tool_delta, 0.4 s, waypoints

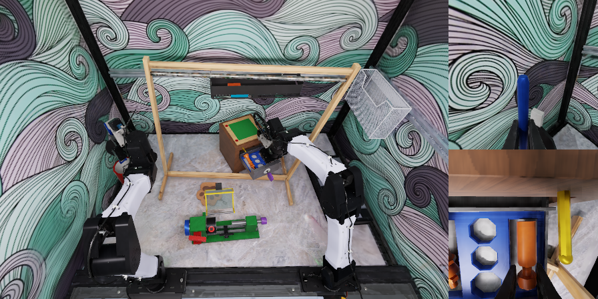R 195 742 584, -8 92 39, 90 -10 42, 18. L -401 543 526, -83 -1 56, 56 0 83, 9. Camera 888, 0 76 65, 100 0 0

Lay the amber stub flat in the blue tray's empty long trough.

R496498499500499501513 L500500500500500500491
